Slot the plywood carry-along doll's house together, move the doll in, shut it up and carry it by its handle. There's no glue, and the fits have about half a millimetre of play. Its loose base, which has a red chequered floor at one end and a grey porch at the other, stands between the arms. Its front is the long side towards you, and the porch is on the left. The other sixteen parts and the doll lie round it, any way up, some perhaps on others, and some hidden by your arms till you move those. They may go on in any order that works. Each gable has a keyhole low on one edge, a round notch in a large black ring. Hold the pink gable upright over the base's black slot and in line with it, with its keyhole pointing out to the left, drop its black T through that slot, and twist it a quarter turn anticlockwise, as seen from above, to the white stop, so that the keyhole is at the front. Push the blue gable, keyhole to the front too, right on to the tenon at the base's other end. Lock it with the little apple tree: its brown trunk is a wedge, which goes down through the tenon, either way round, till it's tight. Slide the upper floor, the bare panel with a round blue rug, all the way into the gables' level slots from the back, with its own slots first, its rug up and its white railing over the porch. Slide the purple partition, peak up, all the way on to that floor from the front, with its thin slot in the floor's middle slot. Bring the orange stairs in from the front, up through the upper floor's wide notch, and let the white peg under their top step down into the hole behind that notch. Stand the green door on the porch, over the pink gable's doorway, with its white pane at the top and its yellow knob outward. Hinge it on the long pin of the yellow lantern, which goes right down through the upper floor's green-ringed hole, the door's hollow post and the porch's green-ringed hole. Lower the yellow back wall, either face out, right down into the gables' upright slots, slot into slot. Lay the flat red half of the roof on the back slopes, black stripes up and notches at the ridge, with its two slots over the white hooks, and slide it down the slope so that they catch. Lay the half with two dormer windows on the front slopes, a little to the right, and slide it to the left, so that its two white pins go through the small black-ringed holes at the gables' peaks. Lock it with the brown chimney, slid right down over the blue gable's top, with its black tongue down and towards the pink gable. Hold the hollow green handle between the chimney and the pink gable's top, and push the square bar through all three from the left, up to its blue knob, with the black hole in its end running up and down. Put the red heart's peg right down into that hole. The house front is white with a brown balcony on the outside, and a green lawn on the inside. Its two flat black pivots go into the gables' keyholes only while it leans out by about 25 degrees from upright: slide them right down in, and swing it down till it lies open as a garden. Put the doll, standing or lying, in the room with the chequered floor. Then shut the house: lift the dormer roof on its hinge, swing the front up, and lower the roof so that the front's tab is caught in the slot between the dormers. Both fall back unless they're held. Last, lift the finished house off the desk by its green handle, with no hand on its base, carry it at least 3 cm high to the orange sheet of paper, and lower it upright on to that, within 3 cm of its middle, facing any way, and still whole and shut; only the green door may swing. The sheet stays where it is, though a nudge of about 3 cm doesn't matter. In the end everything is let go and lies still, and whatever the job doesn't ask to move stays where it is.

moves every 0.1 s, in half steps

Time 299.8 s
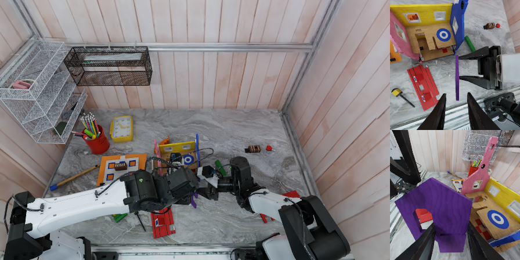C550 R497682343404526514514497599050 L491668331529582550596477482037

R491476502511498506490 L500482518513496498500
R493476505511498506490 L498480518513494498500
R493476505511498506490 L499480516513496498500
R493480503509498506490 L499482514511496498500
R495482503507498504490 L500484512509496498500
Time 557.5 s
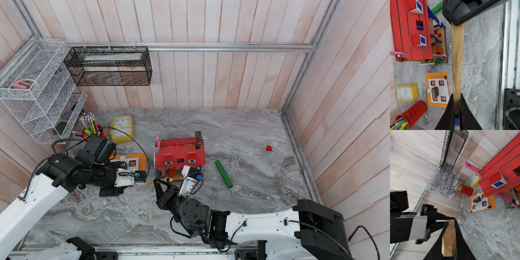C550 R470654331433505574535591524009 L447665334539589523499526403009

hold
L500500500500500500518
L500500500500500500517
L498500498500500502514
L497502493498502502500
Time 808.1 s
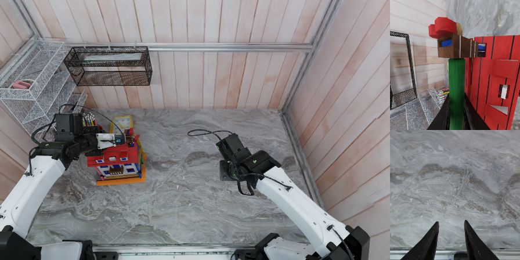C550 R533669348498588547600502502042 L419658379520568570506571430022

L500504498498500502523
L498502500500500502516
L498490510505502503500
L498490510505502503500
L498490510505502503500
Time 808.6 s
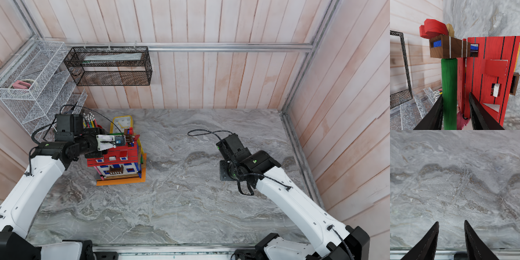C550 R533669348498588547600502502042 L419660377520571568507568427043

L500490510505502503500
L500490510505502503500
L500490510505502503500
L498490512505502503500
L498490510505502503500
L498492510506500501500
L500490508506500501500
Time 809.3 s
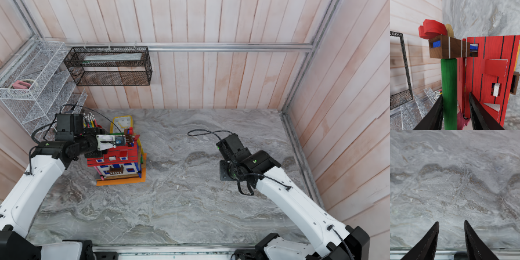C550 R533669348498588547600502502042 L419660378520571567506568427043

L500490508506500501500
L498490508506500501500
L498492508
L499494506
L499496504
hold
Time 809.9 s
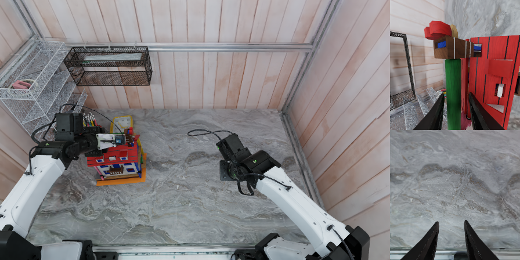C550 R533669348498588547600502502042 L419658379520569569505570429043

hold
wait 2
L496496487498500500500
L493490472494500499500
L493482462494500501500
L493474454
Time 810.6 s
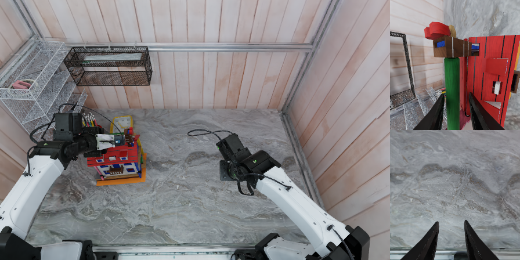C550 R533669348498588547600502502042 L419657377520570568505569428043

L490462447496502499500
L489460443494502499500
L489452441492502498500
L494448440493502496500
L496452448496502497500
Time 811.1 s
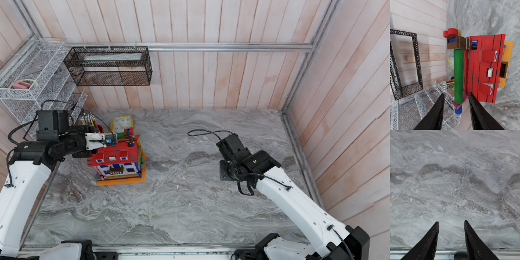C550 R533669348498588547600502502042 L416647371518569570505570429043

L498458459499502496500
L502480470497504495500
L502494478495504495500
L506504481495504497500
L505506483495504497500
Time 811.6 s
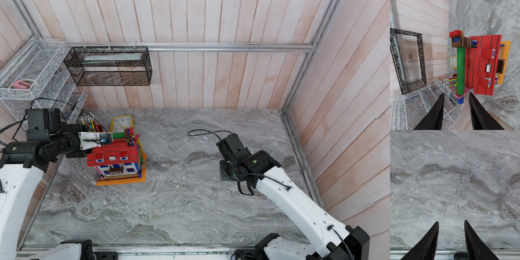C550 R533669348498588547600502502042 L415642367518569570505571430043

L507504485497504495500
L507502487497504495500
L504500489
L504502491
L503502495
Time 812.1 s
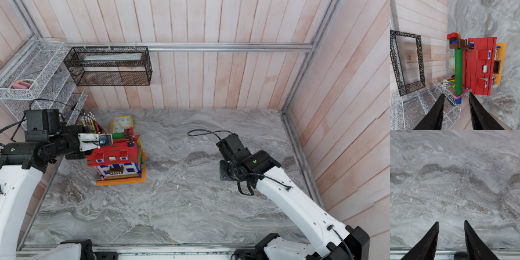C550 R533669348498588547600502502042 L415642366520569569505570429043

hold
hold
hold
hold
hold
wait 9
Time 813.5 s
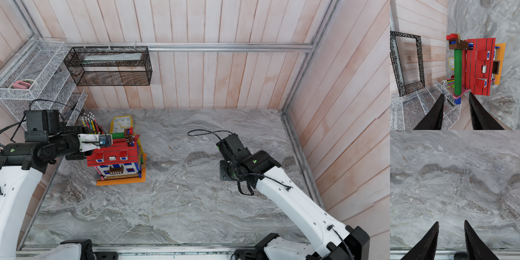C550 R533669348498588547600502502042 L416642365521569569505570429043

hold
hold
hold
hold
hold
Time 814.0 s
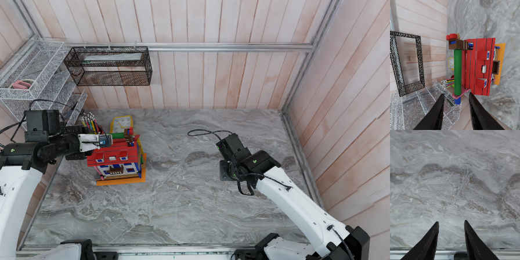C550 R533669348498588547600502502042 L416642365521569569505570428043

hold
hold
hold
hold
hold
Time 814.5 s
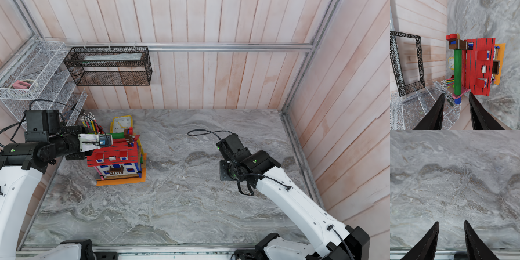C550 R533669348498588547600502502042 L416642365521569569505570428043

done
